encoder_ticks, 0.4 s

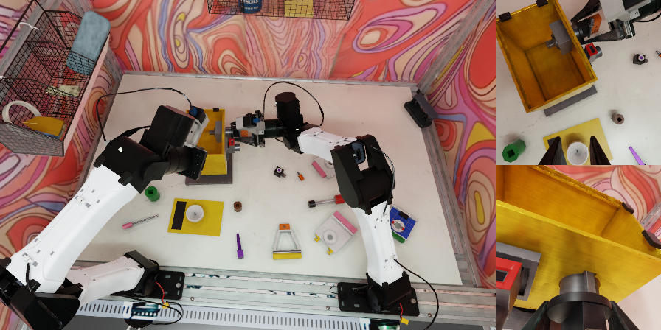R joints 29 136 94 16 -58 -46, 438 101 100, 1 97 -24, 92 9 39, 46. L joints -29 67 71 -58 -5 -8, 268 173 232, 54 -20 -82, -34 -94 1, 25. Camera -87 24 853, 48 3 -88, 6 -100 0
2379,3596,3114,2234,1393,1524,46,1719,2808,2853,1383,1994,1962,25

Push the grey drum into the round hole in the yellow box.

2394,3603,3124,2243,1393,1531,0,1719,2808,2853,1383,1994,1962,25
